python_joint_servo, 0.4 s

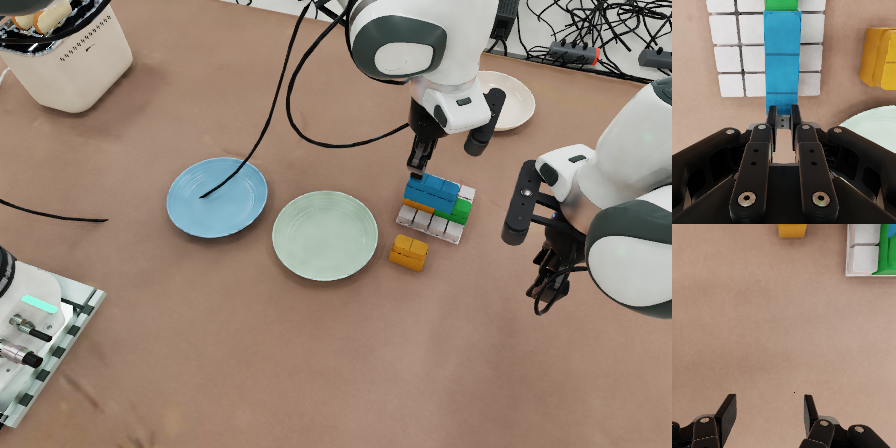R joints 40 -13 2 -161 -1 149 -41, 275 -276 125, 0 0 -100, 99 -12 0, 58. L joints -29 48 -33 -81 27 121 29, 435 -57 118, 0 1 -100, -99 11 0, 15. Camera -98 -70 719, 52 17 -84, 31 -95 0
right.servo_j([0.700, -0.222, 0.035, -2.810, -0.014, 2.596, -0.710])
right.gripper.move(0.058)
left.servo_j([-0.499, 0.830, -0.569, -1.408, 0.474, 2.104, 0.512])
left.gripper.move(0.015)

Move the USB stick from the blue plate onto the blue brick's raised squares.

left.servo_j([-0.493, 0.830, -0.571, -1.411, 0.473, 2.108, 0.512])
left.gripper.move(0.000)
